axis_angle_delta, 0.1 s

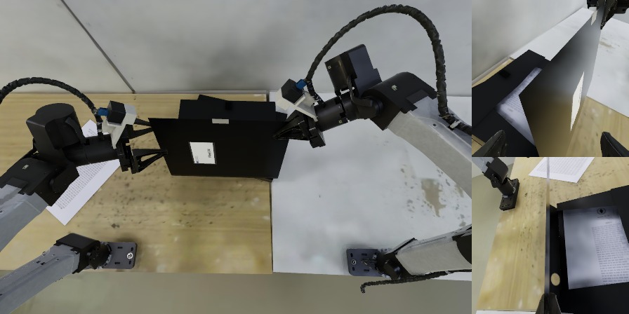R 281 -82 249, -17 83 -53, 95 0 -30, 2. L 269 199 238, 34 -88 -34, -88 -42 21, 78. Camera 57 3 737, 33 2 -95, 2 -100 -2

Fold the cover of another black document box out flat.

right position: -1.8 0.4 0.0; rotation: -0.11 -0.99 -0.07 7.9; gripper: 0.0
left position: -0.2 2.3 0.3; rotation: 0.14 0.50 -0.85 2.6; gripper: 9.3
